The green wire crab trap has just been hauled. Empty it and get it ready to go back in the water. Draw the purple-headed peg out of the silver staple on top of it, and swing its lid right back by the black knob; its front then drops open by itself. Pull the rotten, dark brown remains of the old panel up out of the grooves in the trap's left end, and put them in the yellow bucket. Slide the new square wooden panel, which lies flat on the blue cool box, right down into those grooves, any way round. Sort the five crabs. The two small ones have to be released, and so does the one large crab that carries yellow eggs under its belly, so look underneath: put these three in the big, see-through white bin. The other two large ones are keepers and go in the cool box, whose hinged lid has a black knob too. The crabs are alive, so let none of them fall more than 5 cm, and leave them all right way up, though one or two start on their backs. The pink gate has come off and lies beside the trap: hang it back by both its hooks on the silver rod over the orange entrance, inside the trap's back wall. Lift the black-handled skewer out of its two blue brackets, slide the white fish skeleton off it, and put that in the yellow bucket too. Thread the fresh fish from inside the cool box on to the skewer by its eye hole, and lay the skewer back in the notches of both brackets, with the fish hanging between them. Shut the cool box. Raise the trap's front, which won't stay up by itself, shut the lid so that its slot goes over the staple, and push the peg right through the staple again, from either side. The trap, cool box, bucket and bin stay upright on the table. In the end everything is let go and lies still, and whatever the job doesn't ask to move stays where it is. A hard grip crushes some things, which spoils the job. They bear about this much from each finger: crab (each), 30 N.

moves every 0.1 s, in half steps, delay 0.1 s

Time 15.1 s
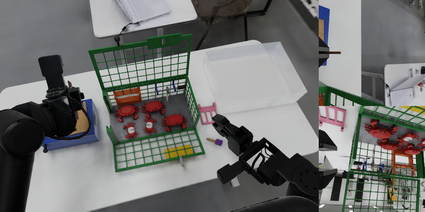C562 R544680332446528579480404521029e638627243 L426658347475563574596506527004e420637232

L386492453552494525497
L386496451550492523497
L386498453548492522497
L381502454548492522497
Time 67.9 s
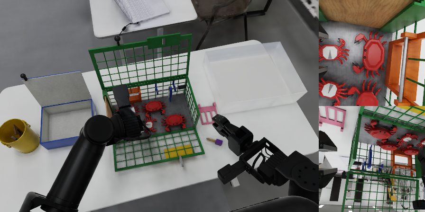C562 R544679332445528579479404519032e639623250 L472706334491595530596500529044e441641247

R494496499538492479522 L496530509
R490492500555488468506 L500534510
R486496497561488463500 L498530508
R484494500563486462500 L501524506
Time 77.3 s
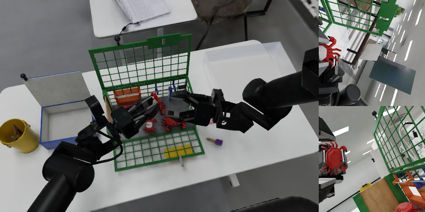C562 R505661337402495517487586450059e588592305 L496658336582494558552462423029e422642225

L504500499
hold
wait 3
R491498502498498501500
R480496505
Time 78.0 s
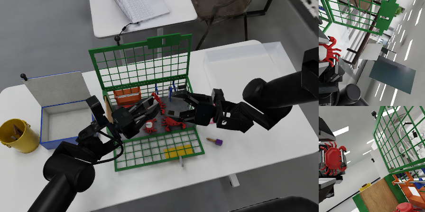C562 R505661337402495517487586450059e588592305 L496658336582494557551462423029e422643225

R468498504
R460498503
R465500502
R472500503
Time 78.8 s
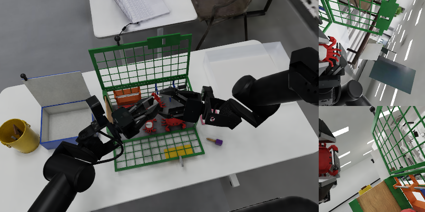C562 R496660339402495517487585450053e583593305 L496658336582494557551462423029e422643225

R499500498500500500488
R499500498500500500488
R499500498500498500488
R499500498500498500494
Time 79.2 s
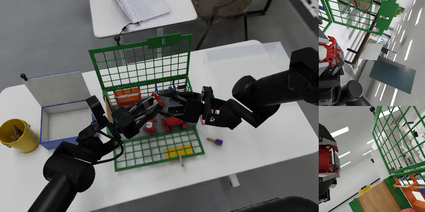C562 R496660339402495517487585450043e583593305 L496658336582494557551462423029e422643225

R498500500500500500494
R499500498500500500494
R499500498500500500504
hold
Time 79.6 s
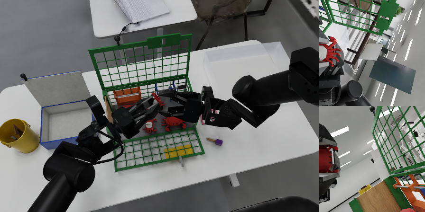C562 R496661339402495517487586450043e583593305 L496658336582494557551462423029e422643225

hold
L500500500500500500518
L500500500500500500518
L500500500500500500513
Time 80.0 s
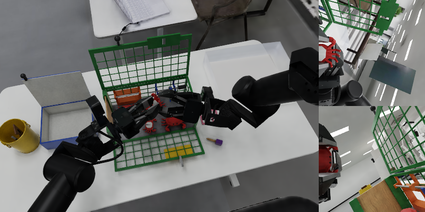C562 R496661339401495516487585450043e583593305 L496658336582494557551462423038e422643225

hold
hold
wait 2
L486502490
L474502481
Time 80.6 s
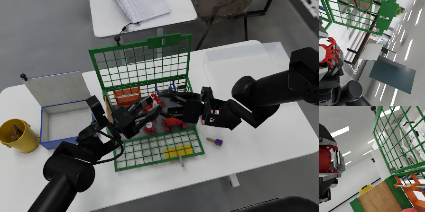C562 R496660338401495516487585450043e583593305 L496658336582494557551462423046e422642224

R518502500 L453510472497496505500
R535502498 L445516466494494509500
R560514515507500479500 L463536483480486522500
R575524531515500463500 L487554501467478533500
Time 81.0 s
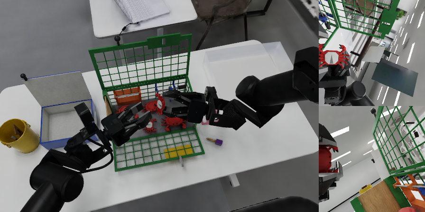C562 R501661339401497516490586451043e585591305 L488661331579502561557461427046e416639220

R592526560526502447500 L505558505461476540500
R598536570529502433500 L508566510456472547500
R603530577532504430500e538420487 L509564513455470549500
R602530572532502430500e535432484 L513560515455472549500
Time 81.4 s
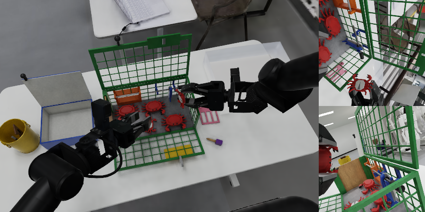C562 R520670350409536520528590467043e589577304 L486677333557546568582465456046e415636223

R599524576531504433500 L515560516455472549500
R597528573531502431500 L514560520455470549500e605526600
R600532572530500429500e483466496 L515572524461474540500e614522590
R601534568530500429500e482484500 L518580529466476531500
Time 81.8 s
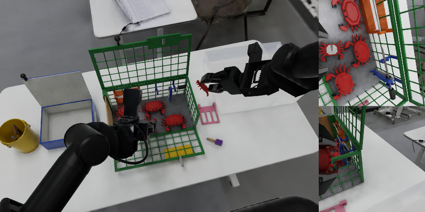C562 R541677366438571534571569484043e589566302 L487692335517582554598489485046e429639240

R594530571531502433500 L507566520479484519500
R595536567529500431500 L511542513492496506500
R596542563527500432500 L496522507
R593546558524500436500e472556514 L498508501
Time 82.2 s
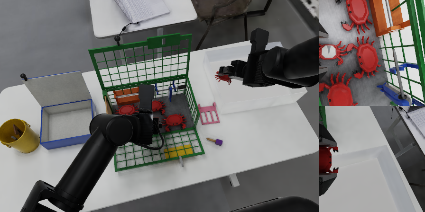C562 R562683382479582553596527495043e582567303 L489704339503590544600499495046e442640250

R563568538517500457500
R532592520510500478500 Le492490506
R516606500501500488500 Le490488508
R508606494 L492502500
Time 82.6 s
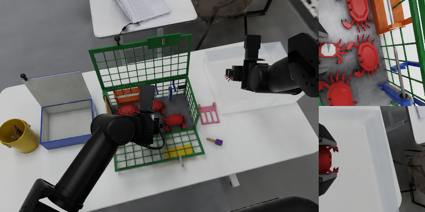C562 R573694391501578562600502496043e577579306 L490704339504590544600499495046e442639250

R499580494
R496556491
R497526497500500500514
R497510497500500502512
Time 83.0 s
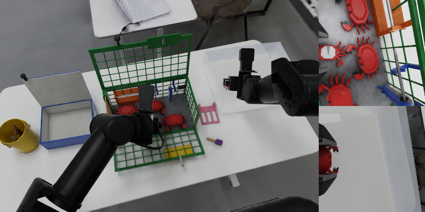C562 R575710390503579562600499495044e576595305 L488704339503590544600500495046e441638251

R497502497500500502508
hold
hold
hold
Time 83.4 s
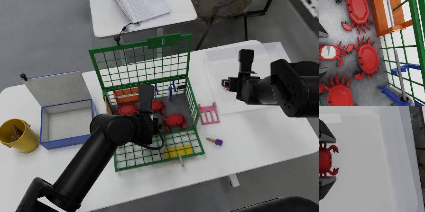C562 R574710390503579562600500495053e576595305 L488704339503590544600500495046e441638251

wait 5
R500484498 L501508504
R499466496 L500518508
R494432490495498513507 L503528513
R490410483489498526507 L504534516
R480408483482500549505 L505530514
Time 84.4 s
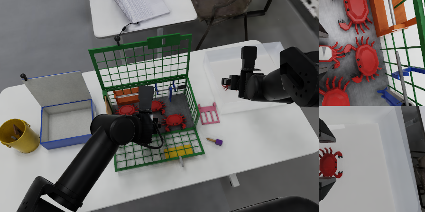C562 R572702387496581558600507496057e579586305 L488709341503590544600500495046e443638252

R462422478473500568500 L504524509
R445432464470502573500 L505512505500500500494
R425434455472502573500 L504504501500500500494
R412444441473500568500 L504500501500500500488e496490509
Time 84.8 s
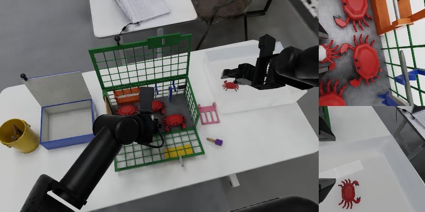C562 R562688378456580541585552490059e593575303 L488713343502590544600500495043e445637253

R410450439475500562500 L504500501500500500488e496488509
R403456433475498558500 L495500503500500502488
R404462429476498554500 L498500501500500502488
R403466425474498555500 L502500500500500500488
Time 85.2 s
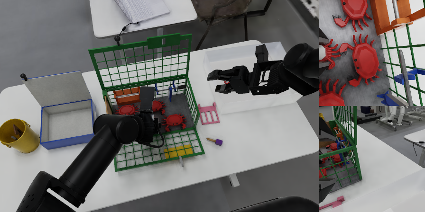C562 R542677365423558528554582479059e600577302 L488713343502590544600500495030e444636254

R403466425474498555500 L502500499500500500494
R405468425474498553500 L502500499500500500494
R404466423474498555500 L500500500500500500494
R408468424474498553500e467548508 L498500500500500500504
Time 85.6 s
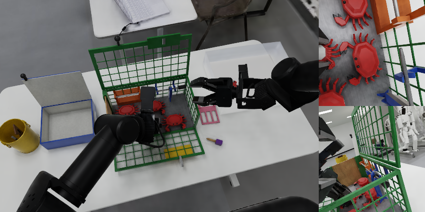C562 R522668351405525520517592464059e600585302 L489713343502590544600500495029e444636254

R409472426477498550500e456550510 Le492490506
R433484444484496533500 Le492490506
R458494461486496521500
R482498483495498511500
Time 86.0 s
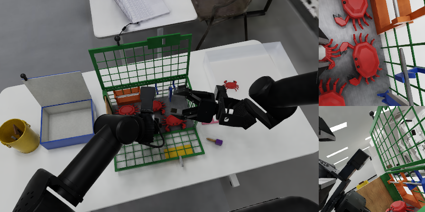C562 R506661339402498517489587451059e595593303 L489713343502590544600500495029e443635255

R494502492
hold
hold
hold
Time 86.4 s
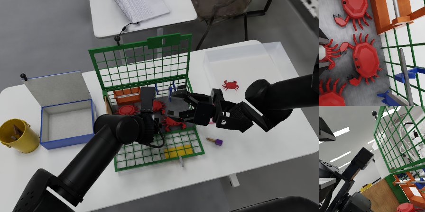C562 R505661337402495516487586450059e594595303 L489713343502590544600500495029e443635255

hold
L500480502
L499462504
L501432506505504495500
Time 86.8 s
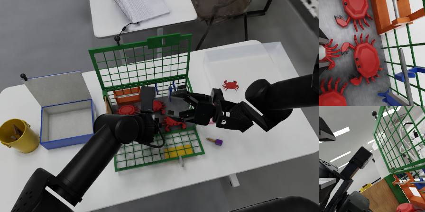C562 R505661337402495516487586450059e594595303 L489711342502590544600500495029e442635255

L499412504511506490500
L496402493530520468500
L498400481549534450500
L482410463552534447500
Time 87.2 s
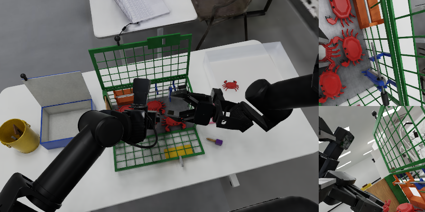C562 R505661337402495516487586450059e594595303 L491694343517583553598488486029e432633251

L492410459552536447500
L490412458552536449500
L492416459550536448500
L503430478545530451500
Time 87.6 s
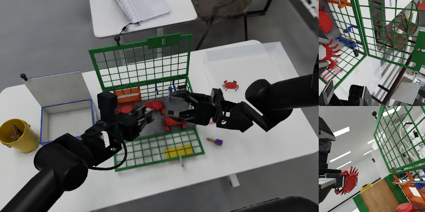C562 R505661337401495516487586450059e594595303 L490670336566533567575463445029e413633227

L516444496540526456500e541546494
L530464512526518469500
L533482525515510481500
L520490517508504492500
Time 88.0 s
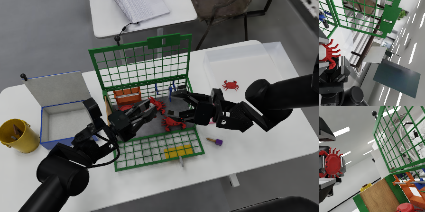C562 R505661337401495516487586450059e594595303 L494659335581497558553462424029e417639225

L506496510
hold
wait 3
R489500501
R478500505
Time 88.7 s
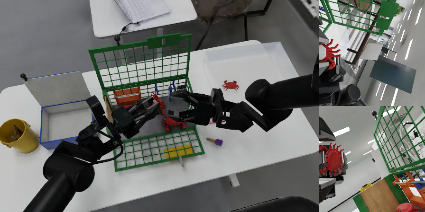C562 R504661337401495516487586450059e593595303 L496658337582494557551463423029e420640227

R468498506498498501500
R463498507
R466498504e464498505
R472498503e466494506
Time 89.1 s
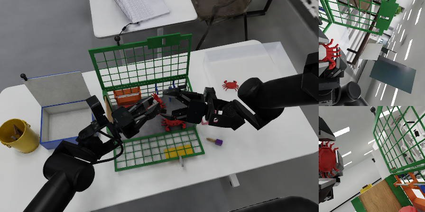C562 R498661338401494516487585449059e589597304 L496658337582494557551463423029e420640227

R487502501502500499494
R500500502502500499494
R504500501500500498488
R502500500500500500488
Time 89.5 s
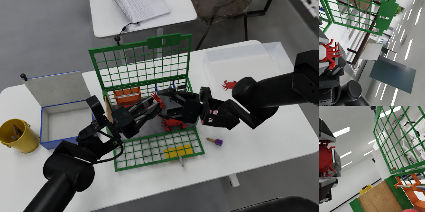C562 R495661339401494516487585450054e585596304 L496658337582494557551463423029e420640227

R502502500500500500488
R502502500500500500488
R502502500500500500488
R500502500500500500488
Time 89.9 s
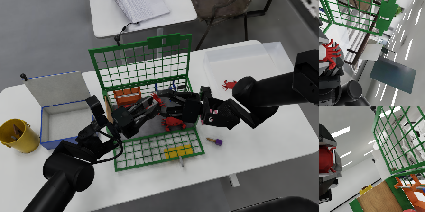C562 R495661339401494516487585450043e585596304 L496658337582494557552463423029e420640227

R500502500500500500494
R500500500500500500494
R500500500500500500494
R500500500500500500504
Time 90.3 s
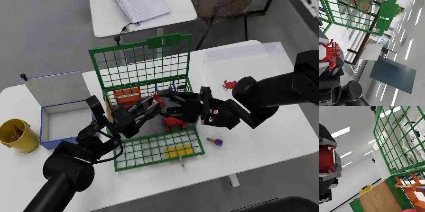C562 R495661339401494516487585450043e585596304 L496658337582494557552463423029e420640227

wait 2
L502498500500500500518
L502498500500500500518
L500502500500500500513
L498504501
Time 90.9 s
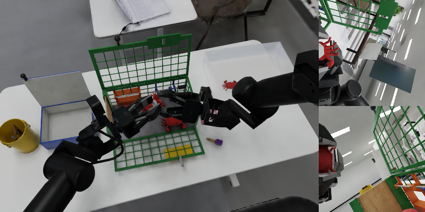C562 R495661339401494516487585449043e585596304 L496658337582494557551463422045e420640227

L498504501
hold
hold
L484504490
L472504481
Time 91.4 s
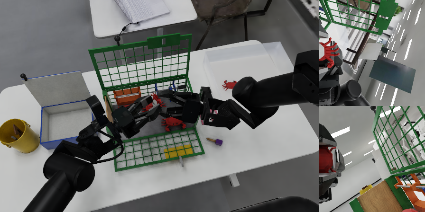C562 R495661339401494516487585449043e585596304 L496658336582494557551463422046e420640226

R519502498 L451510473495496503528
R536502495 L439514471492492506528
R568512517505504481500e527458500 L445538497481476520519
R588520536512504462500e535432500 L462556521468464529500
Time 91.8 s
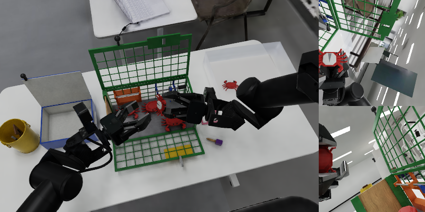C562 R501662338401497516489586450043e588594304 L486662333578501562558461428072e415637221

R605522557521504448500 L470558532463458534500
R613524567523506442500 L466564539459452539500
R615522569523506440500 L468564539457452539500
R615522569523506440500e544436482 L473560543458454537500
